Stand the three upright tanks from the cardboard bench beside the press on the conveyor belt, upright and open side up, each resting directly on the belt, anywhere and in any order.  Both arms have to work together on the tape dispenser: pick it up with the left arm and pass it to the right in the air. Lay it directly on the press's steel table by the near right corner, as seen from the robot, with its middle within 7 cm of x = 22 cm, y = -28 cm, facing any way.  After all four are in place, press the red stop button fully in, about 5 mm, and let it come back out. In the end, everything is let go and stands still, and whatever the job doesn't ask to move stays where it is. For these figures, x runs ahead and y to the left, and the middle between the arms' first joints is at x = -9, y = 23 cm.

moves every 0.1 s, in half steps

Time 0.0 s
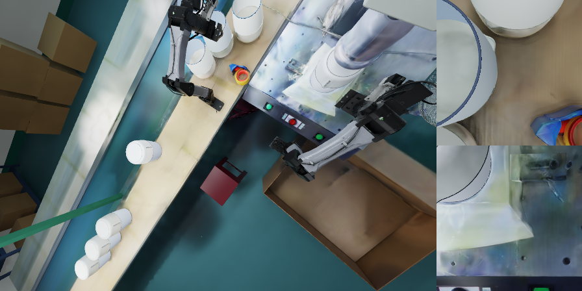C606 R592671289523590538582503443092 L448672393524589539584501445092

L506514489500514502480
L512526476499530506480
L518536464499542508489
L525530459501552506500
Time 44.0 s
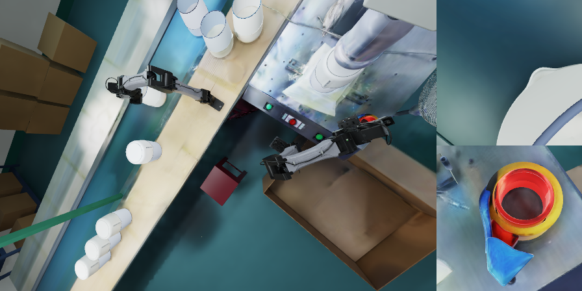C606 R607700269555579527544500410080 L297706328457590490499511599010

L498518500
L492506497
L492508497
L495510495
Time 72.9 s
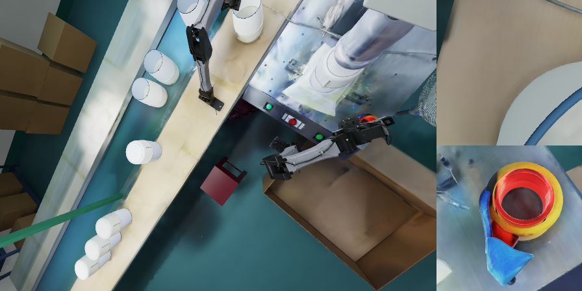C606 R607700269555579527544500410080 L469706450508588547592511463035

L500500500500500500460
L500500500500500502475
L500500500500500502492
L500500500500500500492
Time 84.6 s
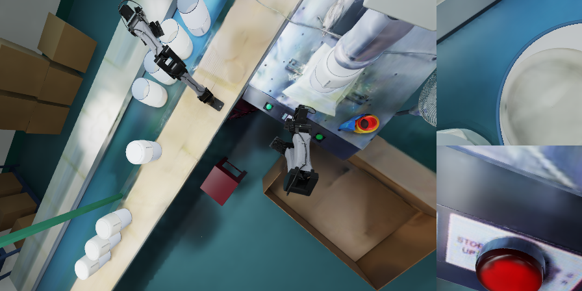C606 R550742280506597522597500475000 L347687420474585546594510533091

L507482495
L505482495
L502482498
L500486500
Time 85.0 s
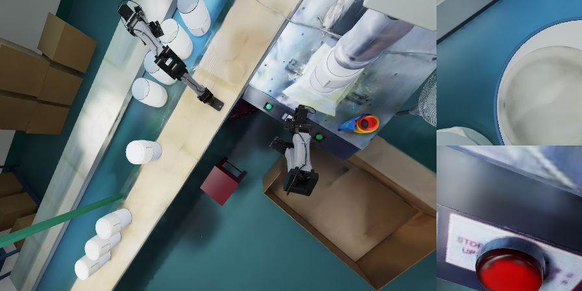C606 R550742280506597522597500475000 L348685419475585547594510531091

L500494500
hold
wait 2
R502504500
R504510503
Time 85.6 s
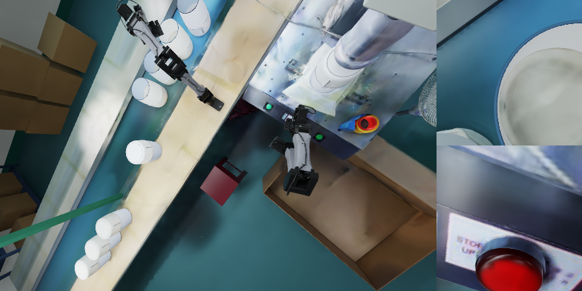C606 R550743280506597522597500475000 L348684419475584548594510531091

R504510503
R505512509
R506510511
R506508511
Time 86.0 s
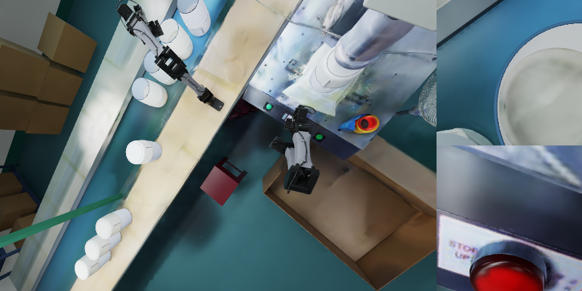C606 R550745280506598520597500474000 L348684419475584548594510531091

R506508511
R506510513
R504508511
R504510511
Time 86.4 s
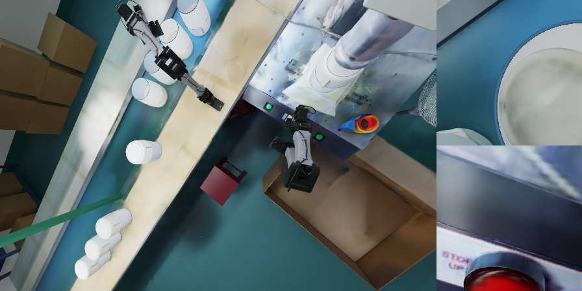C606 R551747281506598520597500474000 L348684419475584548594510531091

R504512513
R504510513
R506512513
R500500500500500500500
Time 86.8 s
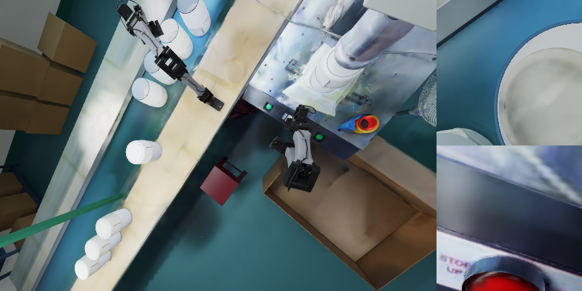C606 R551747281506598520597500474000 L348684419475584548594510531091

hold
R500498500
R500498498
R501498496
R501496494
R501496494
R499494494
R499494494
R501492494
R501492496
R494470487
R487448478
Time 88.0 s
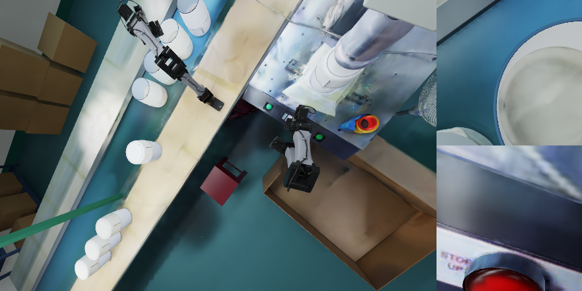C606 R550746280505598521597500474000 L348684419475584548595510531091

R486406475498500500540
R488376476496502499540
R492358474494504499540
R493356466490504500540
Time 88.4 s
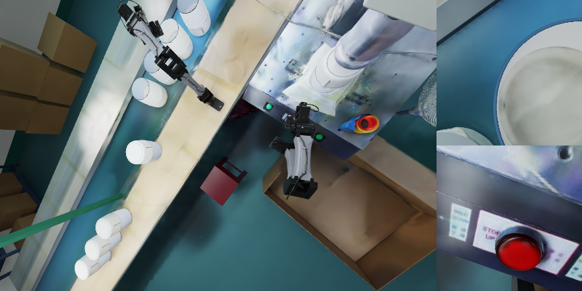C606 R548727282505596526597502475056 L348684419475584548595510531091

R497372459486502500540
R498386459486502500526
R498430461484502499510
R498466465486502500500
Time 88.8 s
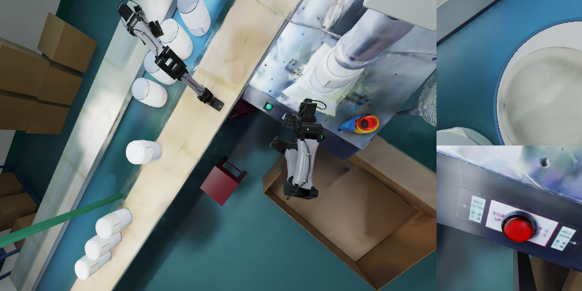C606 R548711280504597525597502474091 L348684419475584548595510531091

R499488469488500498500
R502490478492500499500
R502488486
R502488490
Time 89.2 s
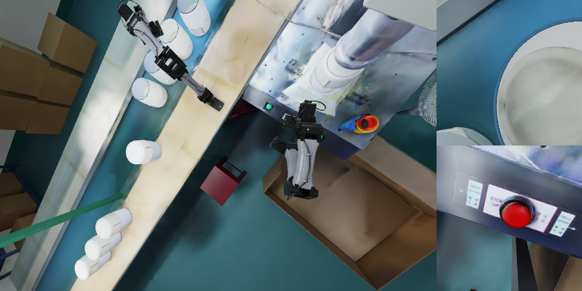C606 R548711277504598521597502474091 L348684419475584548595510531091

R503488494
R503490496
R502494498
R502496498
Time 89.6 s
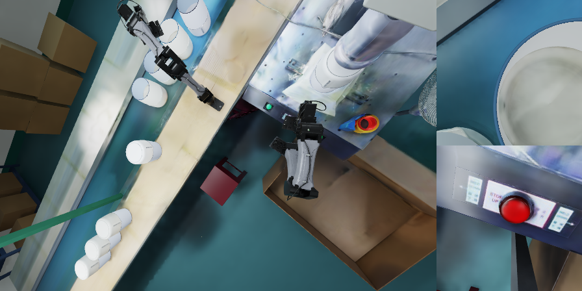C606 R548710277504598521597502474091 L348684419475584548595510531091

hold
hold
hold
hold
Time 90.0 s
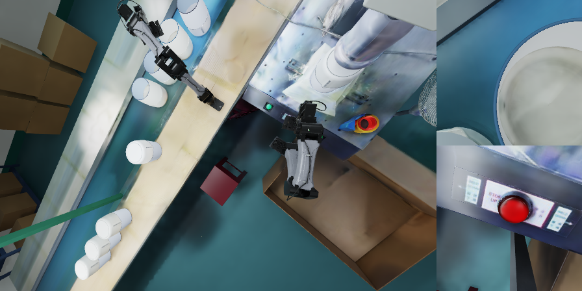C606 R548709277504598521597501474091 L348684419475584548595510531091

hold
hold
hold
hold
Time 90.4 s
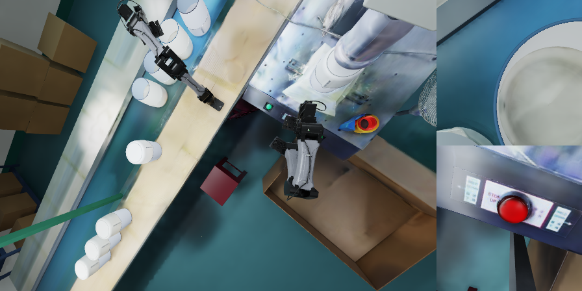C606 R548709277505598520597501474091 L348684419475584548595510531091

hold
hold
hold
hold
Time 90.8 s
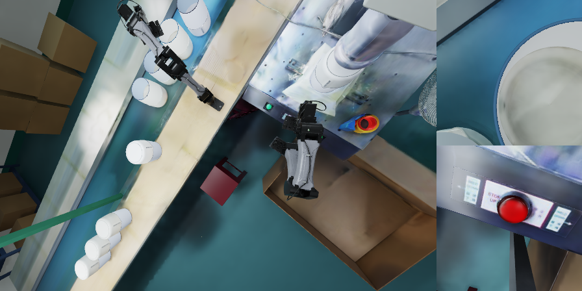C606 R548709277505598520597501474091 L348684419475584548595510531091

hold
hold
hold
hold
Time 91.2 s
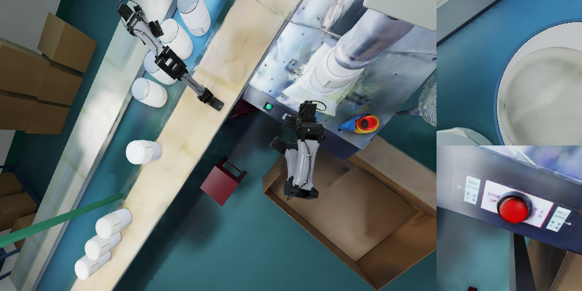C606 R548709277505598521597501474091 L348684419475584548595510531091

done
